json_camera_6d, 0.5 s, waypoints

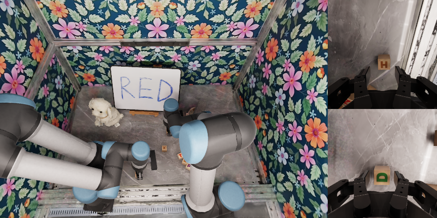R 31 135 1205, -2 55 84, 11 83 -54, 46. L -136 328 1018, -15 56 81, 17 83 -54, 46. Camera 1115, 2 -55 -84
{"right": {"position": [0.031, 0.135, 1.205], "rotation": [0.993, -0.083, 0.078, 0.112, 0.834, -0.541], "gripper": 0.046}, "left": {"position": [-0.136, 0.328, 1.018], "rotation": [0.974, -0.055, 0.219, 0.168, 0.826, -0.537], "gripper": 0.046}}

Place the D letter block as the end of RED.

{"right": {"position": [0.031, 0.134, 1.203], "rotation": [0.994, -0.080, 0.075, 0.108, 0.832, -0.544], "gripper": 0.006}, "left": {"position": [-0.137, 0.328, 1.018], "rotation": [0.973, -0.056, 0.223, 0.170, 0.826, -0.537], "gripper": 0.046}}
